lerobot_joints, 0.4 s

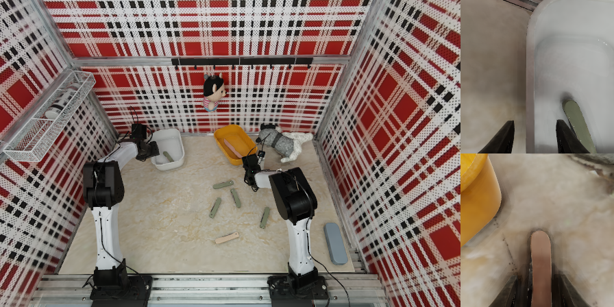R joints 19 121 69 -2 26 30, 483 -208 14, 64 -22 -74, -31 -95 1, 42. L joints 1 136 109 -30 -1 -17, 587 326 55, 54 4 -84, 28 -95 14, 42. Camera -120 -73 902, 64 0 -77, 0 -100 0
{"right_j1.pos": 19.5, "right_j2.pos": 121.2, "right_j3.pos": 69.3, "right_j4.pos": -1.8, "right_j5.pos": 25.9, "right_j6.pos": 29.5, "right_grip.pos": 46, "left_j1.pos": 1.4, "left_j2.pos": 135.7, "left_j3.pos": 108.6, "left_j4.pos": -29.5, "left_j5.pos": -1.4, "left_j6.pos": -16.6, "left_grip.pos": 46}

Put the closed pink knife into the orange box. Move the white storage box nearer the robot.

{"right_j1.pos": 19.6, "right_j2.pos": 121.3, "right_j3.pos": 69.6, "right_j4.pos": -2.1, "right_j5.pos": 26.4, "right_j6.pos": 30.1, "right_grip.pos": 8, "left_j1.pos": 1.4, "left_j2.pos": 135.7, "left_j3.pos": 108.6, "left_j4.pos": -29.5, "left_j5.pos": -1.3, "left_j6.pos": -16.4, "left_grip.pos": 0}
